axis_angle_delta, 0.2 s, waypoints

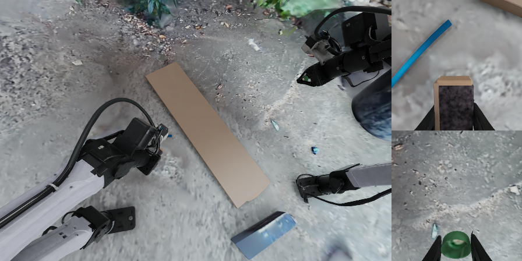R 364 -332 196, 39 8 -92, 36 -93 8, 33. L 185 226 66, 18 -22 -96, -71 -71 3, 39. Camera 60 134 632, 33 -12 -93, -15 -99 8

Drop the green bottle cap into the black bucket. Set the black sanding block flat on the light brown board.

right position: -0.2 -2.7 4.5; rotation: 0.22 -0.97 -0.10 6.0; gripper: 2.7
left position: 0.3 -2.7 1.2; rotation: -0.20 -0.68 0.70 4.2; gripper: 3.3
